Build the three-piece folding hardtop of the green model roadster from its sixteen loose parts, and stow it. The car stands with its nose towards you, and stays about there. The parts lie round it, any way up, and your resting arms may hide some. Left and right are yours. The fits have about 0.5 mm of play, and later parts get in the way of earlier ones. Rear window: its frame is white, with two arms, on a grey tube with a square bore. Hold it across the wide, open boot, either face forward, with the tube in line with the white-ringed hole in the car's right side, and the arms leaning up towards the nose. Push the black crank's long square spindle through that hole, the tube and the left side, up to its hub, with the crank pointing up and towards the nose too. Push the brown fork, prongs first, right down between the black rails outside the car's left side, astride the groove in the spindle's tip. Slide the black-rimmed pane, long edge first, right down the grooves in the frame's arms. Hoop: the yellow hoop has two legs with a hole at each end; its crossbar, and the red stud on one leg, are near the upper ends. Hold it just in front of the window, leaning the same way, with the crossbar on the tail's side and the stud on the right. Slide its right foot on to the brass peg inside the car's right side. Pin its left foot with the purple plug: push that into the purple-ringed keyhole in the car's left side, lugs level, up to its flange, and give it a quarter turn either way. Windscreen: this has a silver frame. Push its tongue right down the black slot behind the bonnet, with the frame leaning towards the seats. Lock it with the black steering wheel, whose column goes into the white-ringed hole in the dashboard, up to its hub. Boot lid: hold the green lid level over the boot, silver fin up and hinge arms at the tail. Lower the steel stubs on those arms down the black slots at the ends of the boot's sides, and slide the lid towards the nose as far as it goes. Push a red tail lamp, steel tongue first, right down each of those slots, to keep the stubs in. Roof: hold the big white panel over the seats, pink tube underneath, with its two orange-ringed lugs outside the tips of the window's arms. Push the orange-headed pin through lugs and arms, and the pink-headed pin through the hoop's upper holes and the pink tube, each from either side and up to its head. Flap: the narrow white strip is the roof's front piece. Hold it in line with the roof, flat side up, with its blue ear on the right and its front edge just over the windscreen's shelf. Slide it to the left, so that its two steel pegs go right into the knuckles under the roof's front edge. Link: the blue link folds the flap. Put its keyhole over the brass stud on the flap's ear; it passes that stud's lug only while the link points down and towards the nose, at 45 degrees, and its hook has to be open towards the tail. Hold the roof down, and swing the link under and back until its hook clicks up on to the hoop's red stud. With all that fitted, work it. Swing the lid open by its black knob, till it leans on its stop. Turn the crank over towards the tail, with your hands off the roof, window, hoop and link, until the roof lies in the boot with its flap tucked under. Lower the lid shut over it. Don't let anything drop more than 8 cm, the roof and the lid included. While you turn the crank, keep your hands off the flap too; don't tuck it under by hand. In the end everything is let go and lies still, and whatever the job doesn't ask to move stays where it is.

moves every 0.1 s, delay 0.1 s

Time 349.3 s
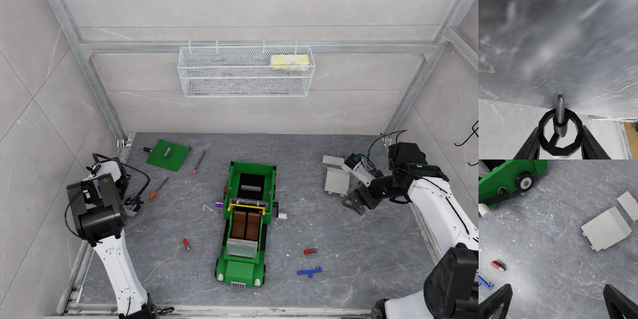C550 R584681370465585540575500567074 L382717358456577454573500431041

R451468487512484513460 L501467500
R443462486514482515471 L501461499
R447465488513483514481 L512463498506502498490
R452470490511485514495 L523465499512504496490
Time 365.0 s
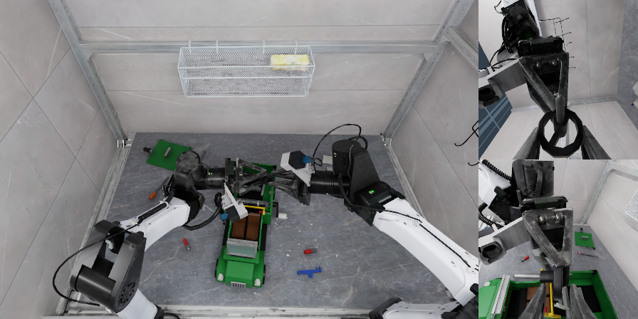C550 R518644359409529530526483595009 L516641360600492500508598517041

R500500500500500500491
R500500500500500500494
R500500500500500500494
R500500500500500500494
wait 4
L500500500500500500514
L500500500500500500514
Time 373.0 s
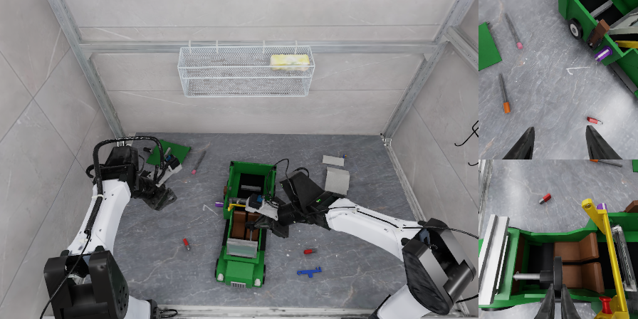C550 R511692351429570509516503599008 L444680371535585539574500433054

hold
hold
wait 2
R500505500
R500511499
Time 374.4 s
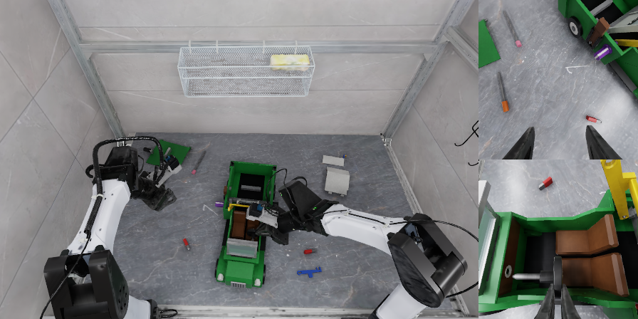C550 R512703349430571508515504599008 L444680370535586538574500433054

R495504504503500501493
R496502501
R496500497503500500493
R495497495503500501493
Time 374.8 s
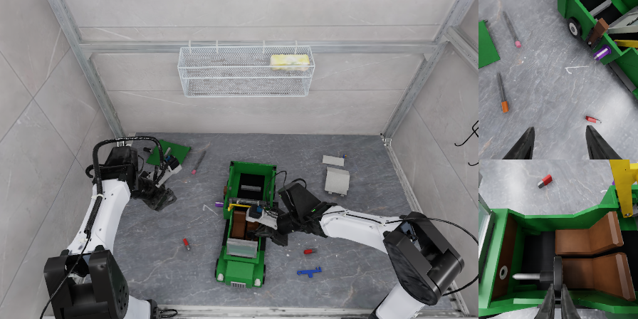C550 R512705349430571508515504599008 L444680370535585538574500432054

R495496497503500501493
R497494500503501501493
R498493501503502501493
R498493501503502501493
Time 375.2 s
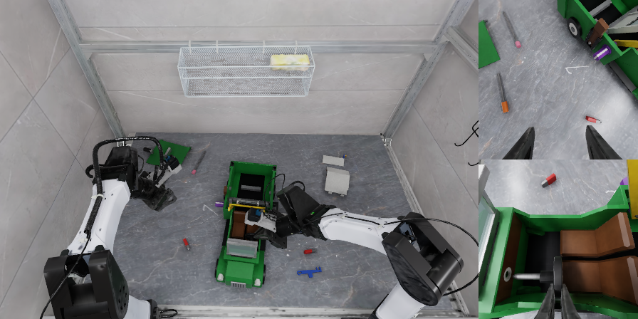C550 R511706348429571507514503599008 L444680370535585538574500432054

R499493501503502500493
R499493502
R500493502
R500493501
R500493501
R500493501
R500493502
R500493501
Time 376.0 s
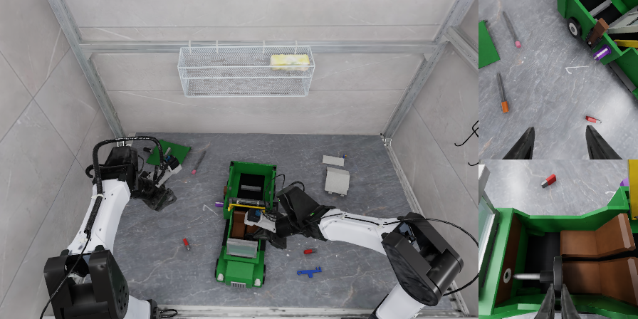C550 R511706348430571508514502599008 L444680370535585538574500432054

R500493501
R499493501
R499493501
R499493501
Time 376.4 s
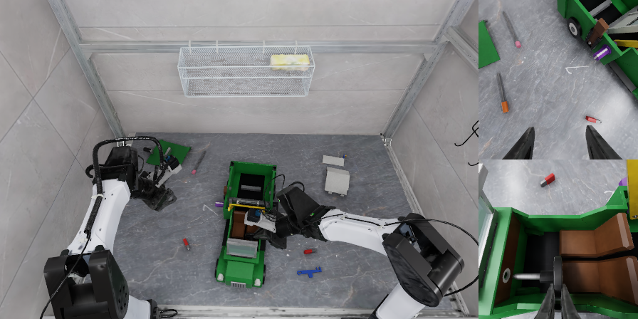C550 R511706348430571509515502599008 L444680370535585538574500432054

R499493501
R499493501
R499494501
R499495500
R499497500
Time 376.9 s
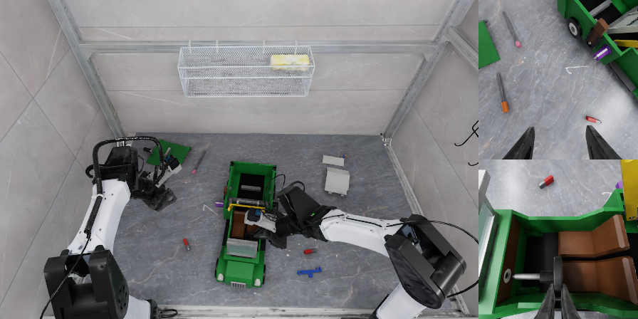C550 R511704348430571510515501599008 L444680370535585538574500432054

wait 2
R499499499
R499498497
R499498496
R499499495
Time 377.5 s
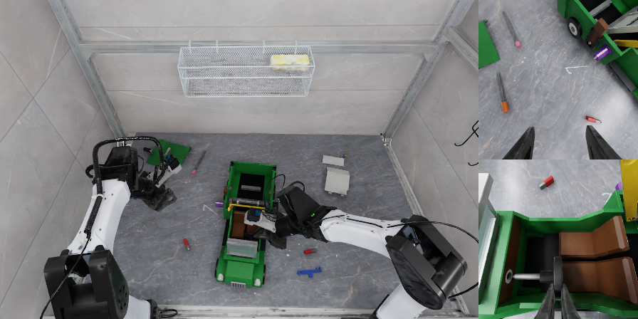C550 R511704347430571510515501599008 L444680370535585538574500432054

R499499495
R498499496
R498499498
hold
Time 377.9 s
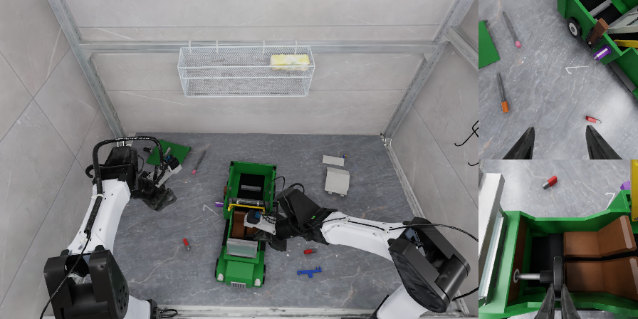C550 R511704346430571510515501599008 L444680370535585538574500432054

hold
hold
hold
hold
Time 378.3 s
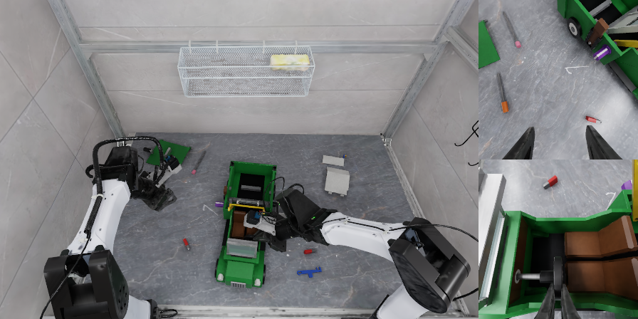C550 R511704346430571510516501599008 L444680370535585538574500432054

hold
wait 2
R499499498499499501493
R499500495
R498500492498498501493
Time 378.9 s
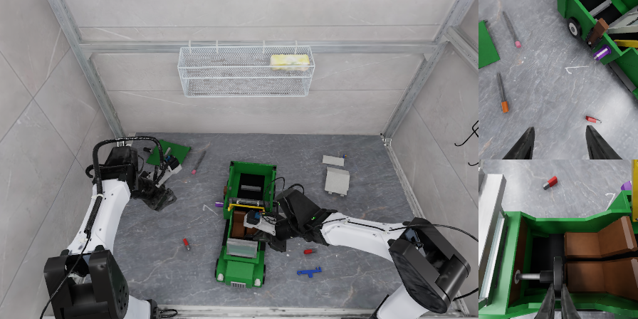C550 R511704346430571510516501599008 L444680370535585538574500432054

R498501489498498501493
R498501491498498501493
R499501490497498501493
R499502490497498500493
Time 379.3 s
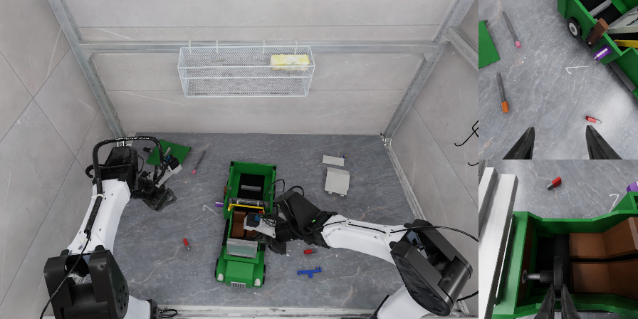C550 R510704344429570510514501599008 L444680370535585538574500432054

R499502488496497500493
R499502486496497500493
R499503487495498500493
R499503486495498500493
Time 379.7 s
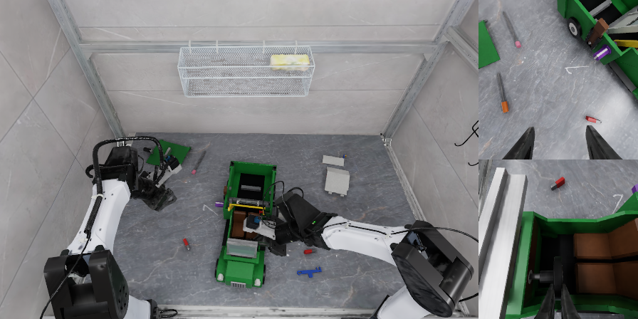C550 R510704341429570508513502599008 L444680370535585538574500432054

R500503486495498500493
R500503485496498500493
R499503483496497500493
R499503481496497499493
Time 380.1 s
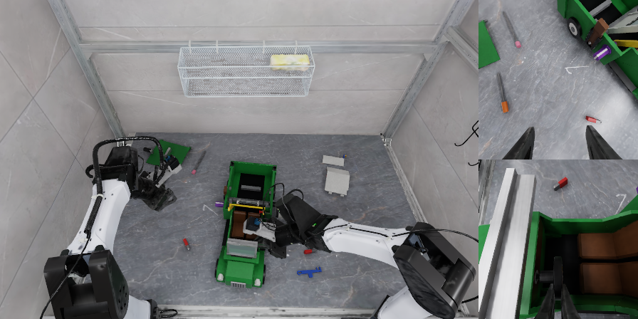C550 R510704340429570508514502599008 L444680370535585538574500432054

R499503483495497499493
R500504482494496499493
R499505479492495500493
R500505476491494500493
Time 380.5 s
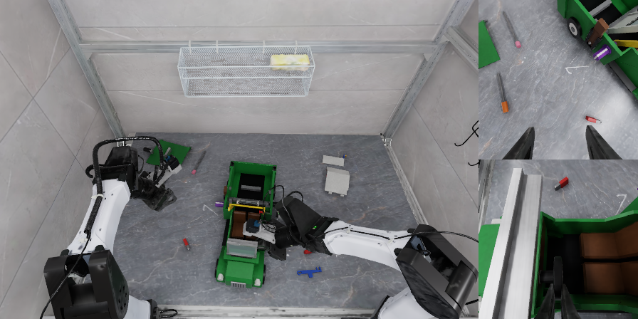C550 R510704340429570509514501599008 L444680370535585538574500432054

R500506473490493500493
R500507470489492499493
R500507470489492499493
R500507470489492499493
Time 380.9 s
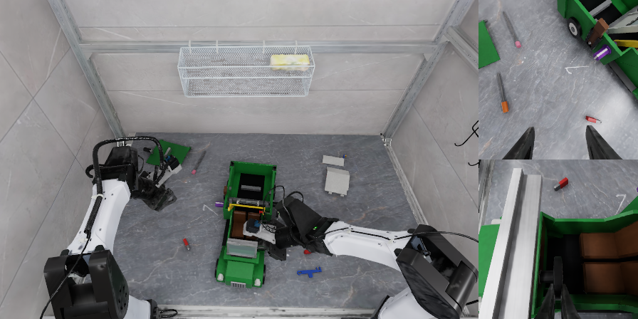C550 R510704340429570510515501599008 L444680370535585538574500432054

R500507470489492499493
R499506473490493499493
R500505477491494499493
R500505480492494499493
R499504482494495499493
R499503485495496499493
R499503485495496499493
R499503488495496500493
R500502491496497500493
R499501494497498500493
R500500497498499500493
R500500500500499500493
R500499501
R499499500
R499499500
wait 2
R499499500500500500514 L495505514501498499481
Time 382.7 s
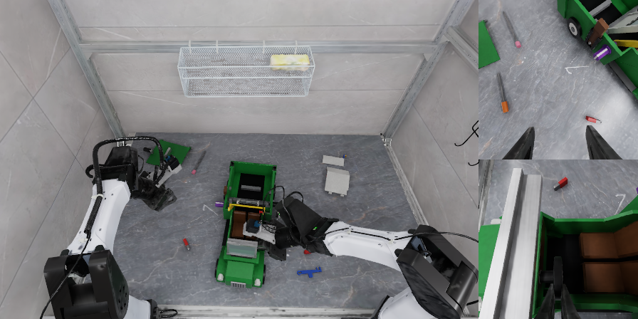C550 R510704340429570510515501599008 L444680370535585538574500432054

R499499500500500500508 L491509528502496499481
R500499500500500500506 L488512540503494498490
R500501499 L487511545505493498500
L487508547507492498500
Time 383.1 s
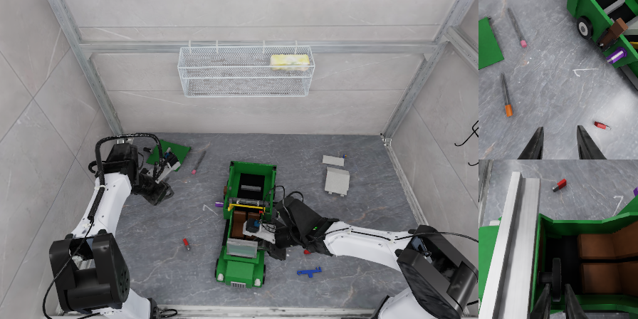C550 R510704340429570511515500599016 L441685379535586538576498435035

L487507547507491497500
R501501499 L487507548507491497500
R501500499 L487508549507491497500
L487508549507491497500
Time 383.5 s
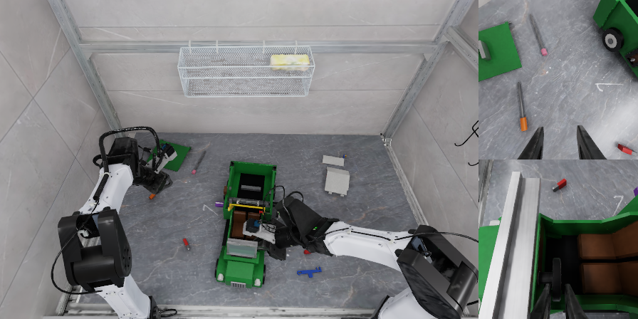C550 R510704340429570511515500599016 L437689392533583544581499441035

R505496499 L487507548507491497500
R509492499 L486507548507491497500
R513489499 L486508548507491497500
R514487498 L486509548506490497500
